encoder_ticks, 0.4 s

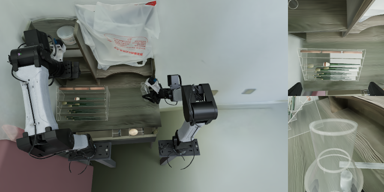R joints 3 96 33 8 -57 -40, 300 -69 57, 27 86 -44, 92 -36 -16, 46. L joints 13 78 98 -84 7 11, 279 274 300, 45 -1 -89, 0 -100 1, 95. Camera -148 -31 858, 48 -3 -88, -4 -100 1
2088,3135,2423,2141,1401,1597,46,2195,2934,3157,1096,2124,2173,95

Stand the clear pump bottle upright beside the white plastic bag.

2007,3296,2440,2401,1200,1572,41,2195,2934,3157,1096,2124,2173,95
